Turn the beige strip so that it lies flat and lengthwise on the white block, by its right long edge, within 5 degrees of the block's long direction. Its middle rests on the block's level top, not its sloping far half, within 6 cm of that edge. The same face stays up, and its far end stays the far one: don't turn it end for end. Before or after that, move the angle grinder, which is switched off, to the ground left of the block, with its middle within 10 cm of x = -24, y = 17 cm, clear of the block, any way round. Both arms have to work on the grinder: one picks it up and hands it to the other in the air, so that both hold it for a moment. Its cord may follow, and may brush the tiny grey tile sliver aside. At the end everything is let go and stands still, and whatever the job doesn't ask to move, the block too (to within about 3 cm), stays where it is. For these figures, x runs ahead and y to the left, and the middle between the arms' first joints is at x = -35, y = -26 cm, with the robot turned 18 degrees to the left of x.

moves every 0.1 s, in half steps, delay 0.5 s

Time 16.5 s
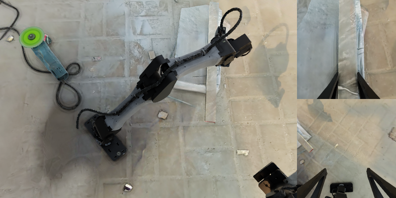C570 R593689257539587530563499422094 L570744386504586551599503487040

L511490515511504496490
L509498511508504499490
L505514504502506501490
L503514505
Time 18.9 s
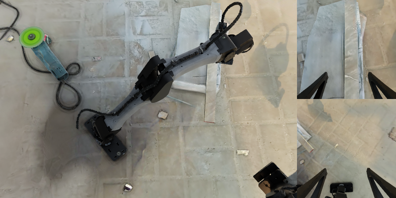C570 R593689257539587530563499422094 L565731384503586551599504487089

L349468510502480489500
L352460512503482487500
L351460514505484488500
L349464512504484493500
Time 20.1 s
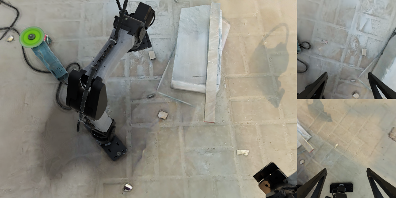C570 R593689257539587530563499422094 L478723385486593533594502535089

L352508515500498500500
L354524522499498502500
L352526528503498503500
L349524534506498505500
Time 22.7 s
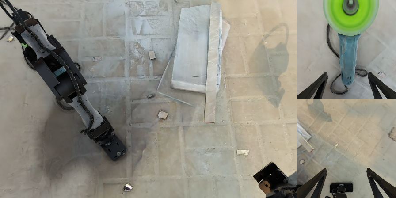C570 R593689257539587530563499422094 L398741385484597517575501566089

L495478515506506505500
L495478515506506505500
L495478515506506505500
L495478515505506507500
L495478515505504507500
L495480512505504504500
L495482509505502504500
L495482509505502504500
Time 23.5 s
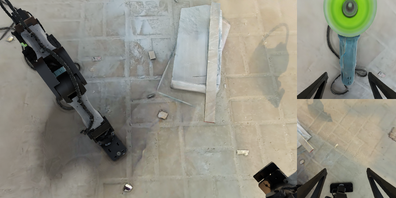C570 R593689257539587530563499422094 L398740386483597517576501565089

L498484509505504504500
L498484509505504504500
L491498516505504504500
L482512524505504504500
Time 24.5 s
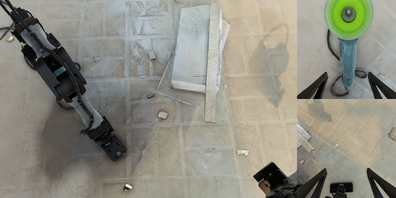C570 R593689257539587530563499422094 L396741388482597519577501564089

L483550517
L488538511
L492524506
L495514503
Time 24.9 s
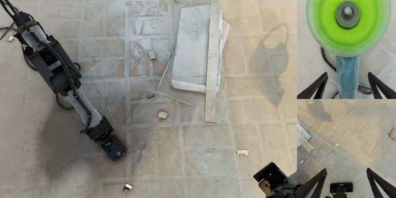C570 R593689257539587530563499422094 L392753393482596520577502563089

L496514499
L498514496
L498514496
L500514494
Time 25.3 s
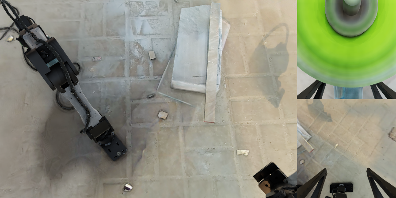C570 R593689257539587530563499422094 L390759396481596521577501564089

L500514494
L501514496
L500514494
L500514494
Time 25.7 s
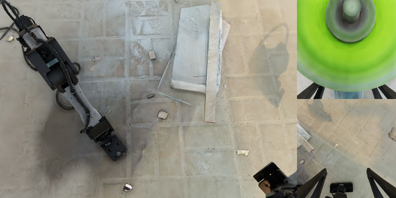C570 R593689257539587530563499422094 L389759396480596522577501564089

L500514494
L500514494
L500514494
L501514496
L503510497
L501504498
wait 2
R500500500500500500486 L500500500502500501460
R500500500500500500486 L500500500500500500460
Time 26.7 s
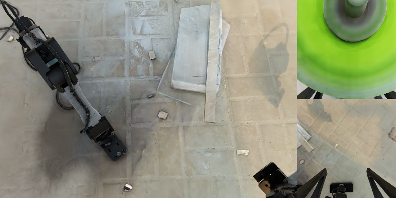C570 R593689257539587530563499422094 L389761396481596521577502563089

R500500500500500500492 L500500500500500500460
L497498497499500502460
L497498497499500502460
L497498497499500502460
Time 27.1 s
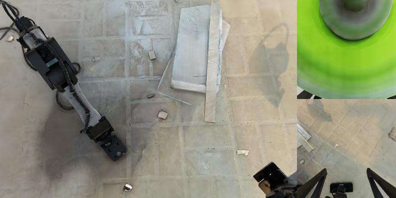C570 R593689257539587530563499422087 L389761396481596521578502563071

hold
hold
hold
hold
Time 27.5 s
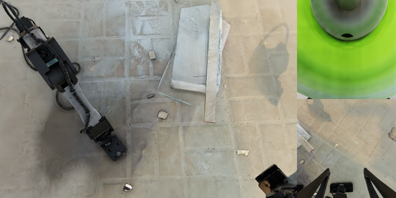C570 R593689257539587530563499422080 L390761396482596522578500563060

L486450517509500511490
L473400535521500518490
L470342540529500525490
L468284549536500531490
R483502517502496504500 L470228553547498538490
R466504534502490510500 L468172565560500544490
R434508564506482518500 L489160562564502545490
R408512585506478526500 L515158550564506542490
R392512597508474531500 L563198528558512531490
R389512597508476533500 L608250506548518521490
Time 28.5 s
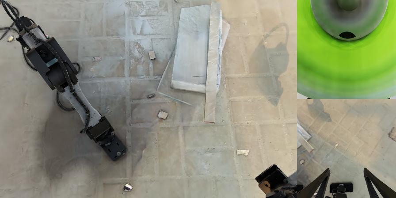C570 R593689257539587530563499422080 L392759393485598516578501562060

R389512597508478536500 L645316485536522507490
R391510599508478536500 L667372472528524495490
R391508599508478536500 L673404462522524487490
R390508600510476538500 L670416459520522486490
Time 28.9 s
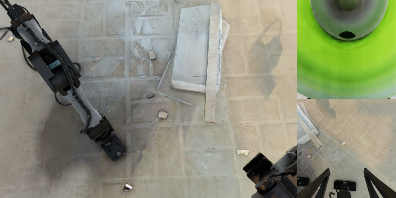C570 R581691270526590536573506432080 L393737395480595523579502561060

R390506600510476538500 L663412461523520486490
R390502606513476537500 L659408463527518487490
R392500610513474537500 L660408461527518484490
R390498611514472536500 L665416455523516480490
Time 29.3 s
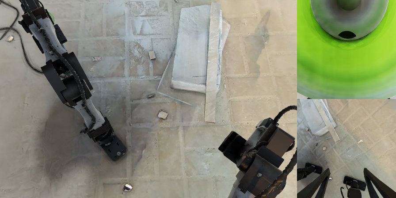C570 R563694286505591541581520446079 L417730387491598520587498549060

R389496613515472537500 L669426448518514476490
R386496613515472537500 L670434441512512474490
R385496612515472537500 L668438437509510471490
R385494612515470537500 L665438434506508471490
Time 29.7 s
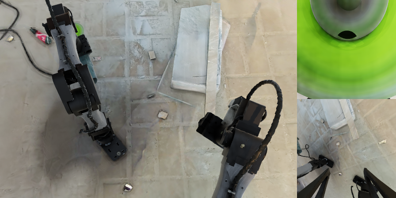C570 R546697301482589541584536459079 L442731377502599513593494537060

R386494610513470537500 L643442439506504471490
R385494609513470537500 L621444443505500473490
R398494594511472533500 L577444460507492474490
R408494576511476530500 L544440477510486479490
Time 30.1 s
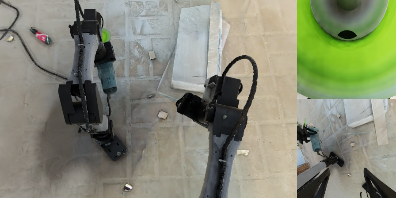C570 R530699318461583540582551473079 L467730368509599508597490522060

R439490546507484522500 L525438490513484479490
R465486520505492515500 L522438493514486481490
R482486506504496511500 L522438493514490481490
R486486504503496508500 L522438493514492481490
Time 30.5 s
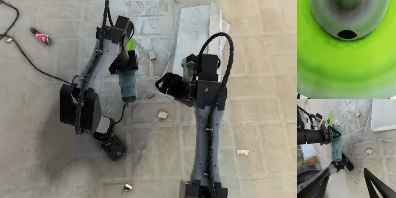C570 R513701336443574537576564487079 L485731360513599501598487513060

R489488504503496505500 L522436493514492481490
R490490502503496505500 L522436493515492479490
R490492502 L522436493515492479490
R490496502 L522436493515492479490
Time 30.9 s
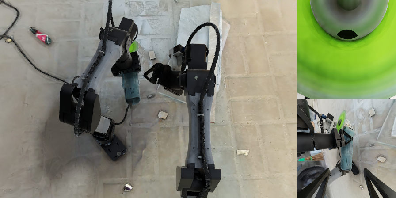C570 R507702341436569535571570492079 L485731360513599501598487517060

R490496502 L523438491514492481490
R490496502 L523438491514492481490
R490496502 L522438493514492481490
R490496502 L522436493515492479490
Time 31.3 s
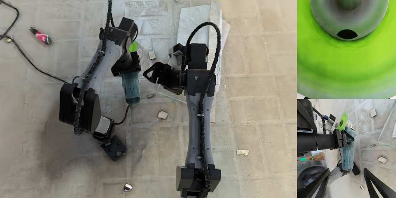C570 R507701341436568535571570493079 L485731360513599501598487517060

R493496502 L522436493515492479490
R493496502 L522438493515492479490
R493498502 L523438491514492481490
R493498502 L523436491514492481490
R493498502 L522438493514492481490
R493498502 L522436493515492479490
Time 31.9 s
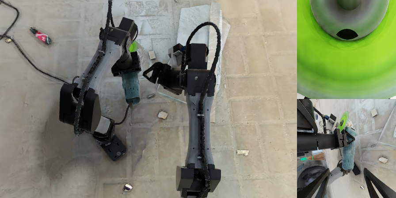C570 R507701341435567535570571493079 L485731360513599501598487517060

R495498503 L522436493517492480490
R495498503 L522436493515494479490
R493498502 L522438493515494479490
R495498503 L522436493515494479490
R495498503 L523436491515494479490
R493498502 L523436491515494479490
R495498503 L523438491515494479490
R495498503 L523438491515494479490
R493498502 L522436493515494479490
R493498502 L522436493515494479490
R495498503 L523436491515494479490
R495498503 L523436491515494479490
R493498502 L522438493515494479490
R495498503 L523436491515494479490
R493498502 L523436491515494479490
R495498503 L522436493515494479490
R495498503 L522436493515494479490
R495498503 L523436491515494479490
R493498502 L523436491515494479490
R493498502 L522436493515494479490
R493498502 L523436491515494479490
R493498502 L523436491515494479490
R495498503 L523438491515494479490
R495498503 L522436493515494479490
R495500503 L522436493515494479490
R496500502 L523436491515494479490
R496502502 L523436491515494479490
R496502502 L523438491515494479490
R496502502 L523438491515494479490
R496502502 L522436493515494479490
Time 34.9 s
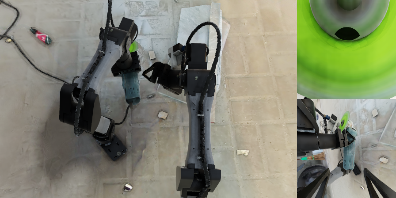C570 R506700341435567535570571494079 L485731360513599501598487517060

R496502502 L522436493515494479490
R496502502 L522436493515494479490
R496502502 L523436491515494479490
L523436491515494479490
L524440494514494481490
L524444497513494482490
L524446497513494482490
L523446498513494482490
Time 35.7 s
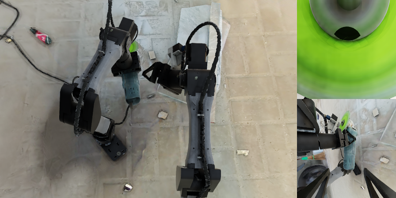C570 R506700341434567535569572494079 L485731360513599501598487517060

L524446500514496481490
L524446500514496481490
L524446500514496481490
L524446500514496481490
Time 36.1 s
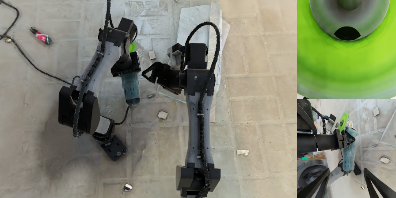C570 R506700341434567534569572494079 L485730359513599502597487518060

R493512505499500502500 L524446500514496481490
R485524508499502504500 L524446500514496481490
R470550516496502510500 L523450501513496482490
R459568520493504515500 L519458503510498485490
R453560523497506516500 L516474506508500491490
R451548529501506517500 L513486506504500493490
R454536526505506515500 L512490508504500495490
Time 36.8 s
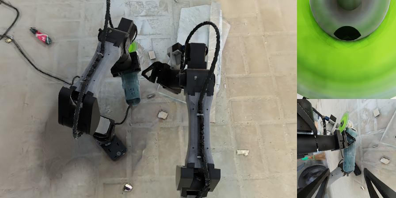C570 R505701342433566535569572496079 L485729359515599503597485519060

R455528522505506512500 L513490509504500495490
R460524516505506510500 L514490512505500494490
R462522510503506505500 L515490510504500493490
R457526500 L518490510505502491490
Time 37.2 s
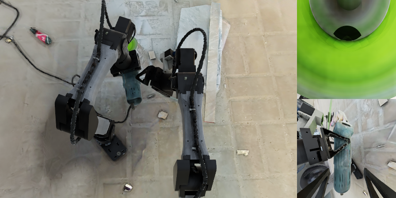C570 R498716344430564531565576490079 L486725358518598506596481520060

R450532497 L522490506504502490490
R450536494497502495500 L527488502502504489490
R448540492495500493500 L531488501500504484490
R451538489495500493500 L535488499499506483490
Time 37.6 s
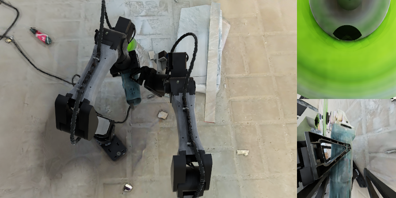C570 R493719348426558534559580492079 L485725358516598507596483520060

R455536488495498493500 L539488497499506480490
R459536486494498492500 L542488494499506480490
R461536484492498493500 L543488493497506479490
R461536484492498493500 L543488493497506479490
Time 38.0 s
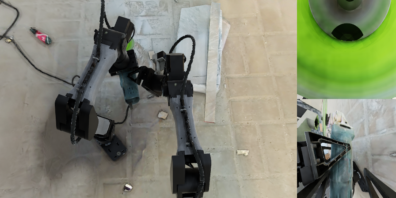C570 R491720349425556536557582492079 L482725360512599510597486522060

R461536484492498493500 L543488493497506479490
R461536484491498492500 L543488493497506479490
R461536484491498492500 L543488493497508479490
R488508490495498493500 L543488493497506479490
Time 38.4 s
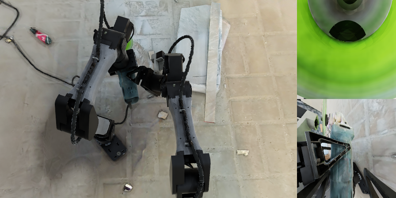C570 R490720349425555537557582493079 L482725360511599510597487522060

R515482492501498496500 L543488493497506479490
R527464487502498489500 L543488493497508479490
R540448482506496484500 L541488493499506480490
R551436481506496481500 L530488499500506487490
R558434479507498477500 L521490503502504491490
R561446476503500479500 L517490504504502493490
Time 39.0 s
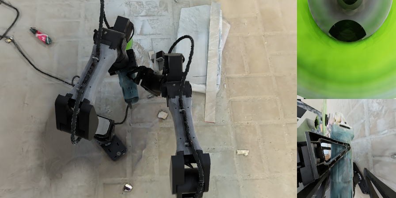C570 R491720349426556537558581492079 L482725360512599510597486522060

R558470473497500479500 L515490507504502493490
R542496473492502485500 L513490509505502494490
R530510478491502489500 L515490510505502494490
R522522484489504491500 L515490510505502494490
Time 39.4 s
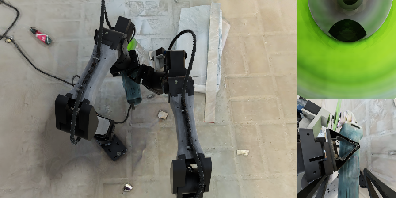C570 R493709348428559536563578499079 L486725358518598507596481521060

R519518487491504492500 L515490510505502494490
R518516492492504493500 L515490510505502494490
R517514493494504495500 L515490510505502494490
R518512494494504495500 L512490510505502494490
